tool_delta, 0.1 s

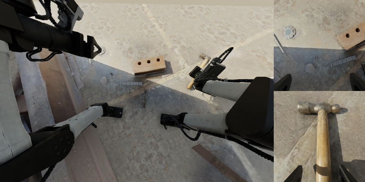R 406 540 248, 44 66 61, 81 1 -59, 59. L -217 266 246, 18 85 50, 94 -1 -33, 94. Camera 565, -6 98 21, 100 6 0

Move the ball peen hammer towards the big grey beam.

R484503501498496501501 L498501500500500499500
